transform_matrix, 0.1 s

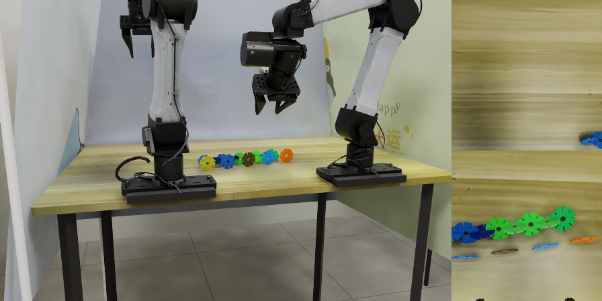R 112 -33 160, 64 2 -77, 1 -100 -1, 50. L 277 265 302, 44 -2 -90, -2 -100 2, 51. Camera -812 306 262, 95 -24 -21, -24 -97 0
right matrix: 0.771 0.010 0.636 0.112 -0.002 -1.000 0.018 -0.033 0.637 -0.015 -0.771 0.160; gripper: 0.050
left matrix: 0.898 -0.022 0.440 0.277 -0.014 -1.000 -0.023 0.265 0.440 0.015 -0.898 0.302; gripper: 0.051

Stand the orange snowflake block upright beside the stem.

right matrix: 0.770 0.008 0.637 0.113 0.008 -1.000 0.002 -0.035 0.637 0.003 -0.771 0.161; gripper: 0.051
left matrix: 0.897 -0.022 0.441 0.277 -0.014 -1.000 -0.023 0.264 0.442 0.015 -0.897 0.302
